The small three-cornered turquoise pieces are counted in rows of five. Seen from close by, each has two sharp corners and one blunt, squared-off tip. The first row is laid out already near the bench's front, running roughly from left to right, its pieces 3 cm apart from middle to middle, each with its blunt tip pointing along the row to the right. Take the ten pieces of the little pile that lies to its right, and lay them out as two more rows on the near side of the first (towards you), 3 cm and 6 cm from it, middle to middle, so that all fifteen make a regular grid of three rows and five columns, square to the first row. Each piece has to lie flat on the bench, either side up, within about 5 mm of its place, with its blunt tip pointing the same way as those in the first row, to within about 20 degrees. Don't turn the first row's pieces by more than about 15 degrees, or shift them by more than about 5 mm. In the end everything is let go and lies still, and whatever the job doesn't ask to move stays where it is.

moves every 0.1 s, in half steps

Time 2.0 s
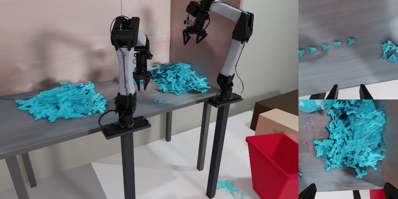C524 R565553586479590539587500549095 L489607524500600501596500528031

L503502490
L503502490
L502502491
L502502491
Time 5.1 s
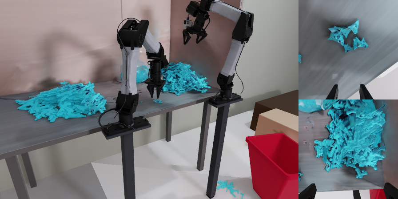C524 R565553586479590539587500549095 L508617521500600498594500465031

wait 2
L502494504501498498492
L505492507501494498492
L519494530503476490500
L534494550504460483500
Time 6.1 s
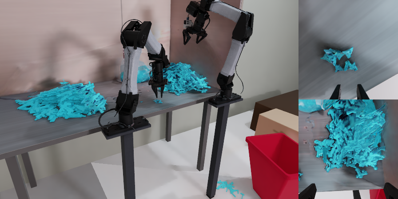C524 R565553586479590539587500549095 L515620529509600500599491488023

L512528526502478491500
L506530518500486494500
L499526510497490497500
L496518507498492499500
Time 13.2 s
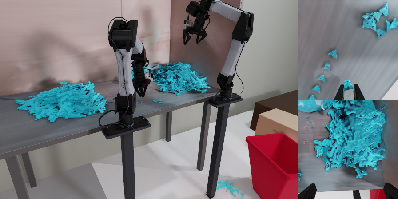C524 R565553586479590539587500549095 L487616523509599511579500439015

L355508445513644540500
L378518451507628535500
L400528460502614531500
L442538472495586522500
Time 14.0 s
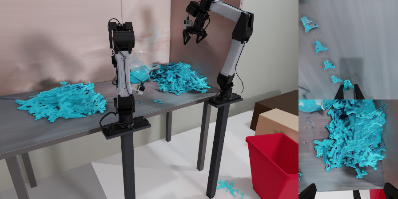C524 R565553586479590539587500549095 L467623513500600506522506403015

L502518488492510501500
L502510491494508500500
L501510493494506500500
L501510493494506500500
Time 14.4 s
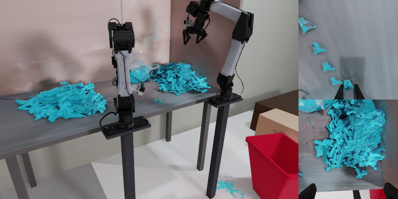C524 R565553586479590539587500549095 L467624513500600506520506402015

L501510493494504500500
L501508493
L500504494
L501502496
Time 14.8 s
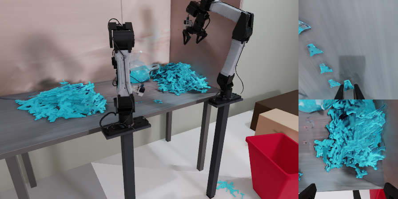C524 R565553586479590539587500549095 L467625513500600504519504402015

L501502496
L501502496
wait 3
L498506496497504500500
L497512495496506499500
L495514493493506499500
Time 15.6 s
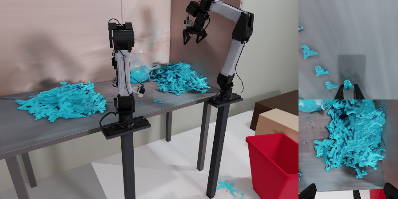C524 R565553586479590539587500549095 L467626512500600502517502401015

L497512495494504500500
L498506499
L499502502
hold
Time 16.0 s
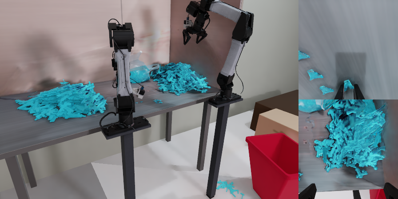C524 R565553586479590539587500549095 L467627511500600500516500401015

hold
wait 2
L499500502500500500511
L499500502500500500511
L499500502500500500507
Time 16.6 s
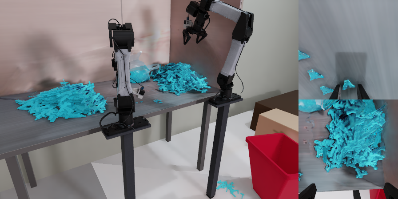C524 R565553586479590539587500549095 L467627511500600500516500401025

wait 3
L498482512510500501500
L496462523520500501500
L500448524521500503500
L507440522517500501500
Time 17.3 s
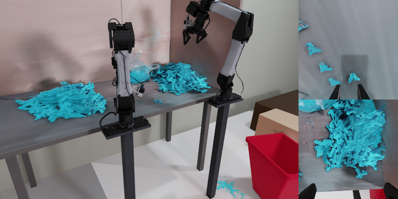C524 R565553586479590539587500549095 L466624513499600506515506401025

L539440525507502498496
L565440532498502496500
L609454548492504494500
L634476556485500493500
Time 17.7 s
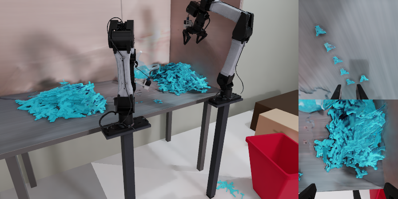C524 R565553586479590539587500549095 L478616520500600507508507401022

L649500559482498493500
L652506562484494494500
L650502565487492494500
L647500568487492494500
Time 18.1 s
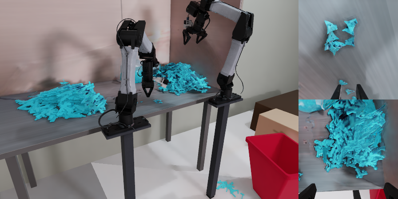C524 R565553586479590539587500549095 L503618532501600499502499400022

L621500553488492495500
L595502534488492495500
L552512507488492498500
L528520498490492499500
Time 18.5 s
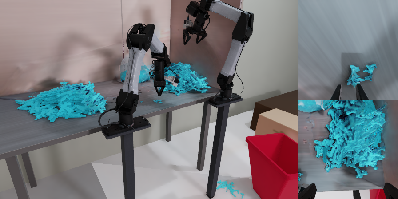C524 R565553586479590539587500549095 L516621539501600496502496400022

L513526490491494498500
L512526492494496498500
L512516495497496497500
L511512493
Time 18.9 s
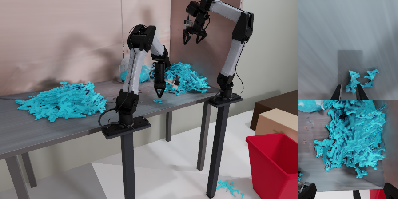C524 R565553586479590539587500549095 L516623539501600494504494400022

L511508493
L511506491
L511506491
L511506491
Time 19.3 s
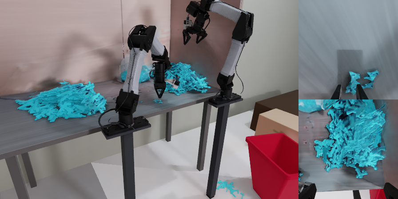C524 R565553586479590539587500549095 L517624539501600494504494400022

L509506492
L507504495
L503502497
hold
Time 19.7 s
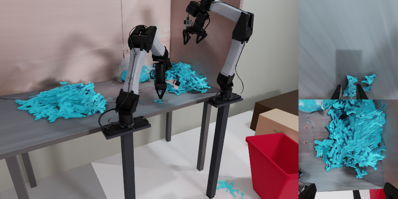C524 R565553586479590539587500549095 L518624538502600493505493400022

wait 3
L500508497497500500500
L501516493495500503500
L499522492492500503500
L499522492492500503500
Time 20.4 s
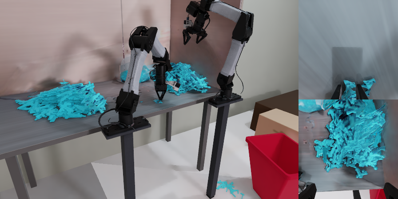C524 R565553586479590539587500549095 L518627537501600490505490401022

L498512496
L498504499
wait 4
L498502499499500502490
L498502499499500502490
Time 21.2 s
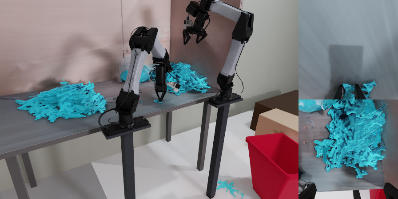C524 R565553586479590539587500549095 L518628537500599489505489401015

L498502499499500502495
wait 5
L502484504504500498500
L505466510510500495500
L501454508510496495500
L499442507511492496500
L479428500514468496500
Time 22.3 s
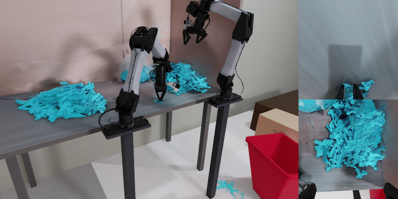C524 R565553586479590539587500549095 L517627536500599489508489401013

L460418495515446497500
L429428481517412499500
L404446474517384501500
L390466469517364501500
